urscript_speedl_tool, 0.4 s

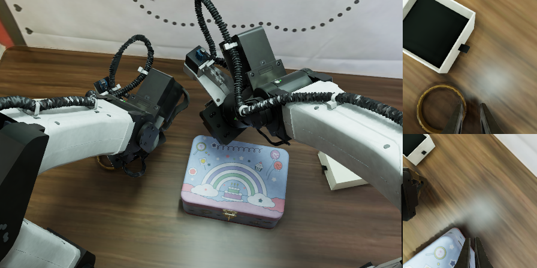R 21 601 373, -39 83 40, 72 0 69, 6. L -140 682 368, -26 86 43, 85 -1 53, 21. Camera 708, 0 87 49, 100 0 0

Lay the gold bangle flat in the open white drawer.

speedl(in_tool([0.005, -0.001, -0.002, 0.01, 0.00, 0.00]), a=5) # right
rq_move(243) # right
speedl(in_tool([0.001, 0.000, -0.001, -0.01, 0.00, 0.00]), a=5) # left
rq_move(196) # left
